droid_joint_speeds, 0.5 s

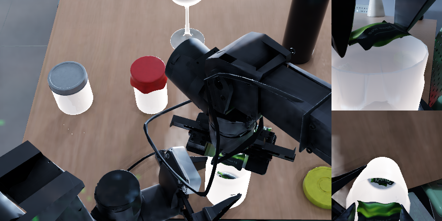R joints 41 117 109 -75 10 61, 332 -49 123, 18 -6 -98, -34 -94 0, 44. L joints -37 128 42 83 29 3, 332 -41 52, 43 -90 -4, -90 -43 -1, 71. Camera -1 5 705, 58 6 -81, 4 -100 -5

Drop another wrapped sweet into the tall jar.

[-0.01, -0.01, -0.02, 0.01, -0.01, -0.01, 0.57, 0.00, 0.00, 0.00, 0.00, 0.00, 0.00, 0.66]
